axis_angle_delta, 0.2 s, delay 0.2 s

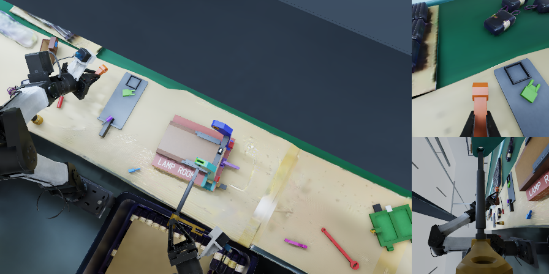R 48 55 186, 67 74 0, 0 0 -100, 20. L 335 505 67, 73 -22 -65, -31 -95 -3, 13. Camera 64 -26 1053, 24 12 -96, 45 -89 0

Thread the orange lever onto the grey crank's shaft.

right position: 0.0 -0.1 0.1; rotation: -0.47 0.02 0.88 0.8; gripper: 0.0
left position: -8.5 -8.3 5.1; rotation: -0.26 0.67 -0.69 2.2; gripper: 0.0
